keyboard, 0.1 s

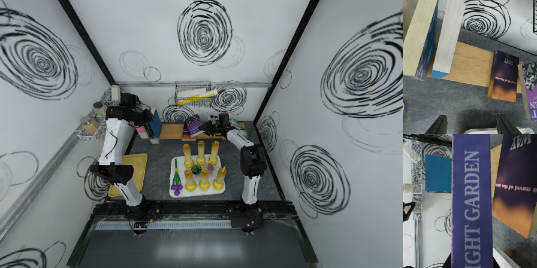R -5 652 575, -93 29 23, 32 95 8, 27. L -312 534 548, 17 77 62, 91 -36 20, 51. Camera 885, 0 78 63, 100 0 0

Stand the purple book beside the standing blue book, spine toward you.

R> d1 r14 s3 i5 q1 l4 x17 L> d12 r15 s13 k2 q4 l7 z9
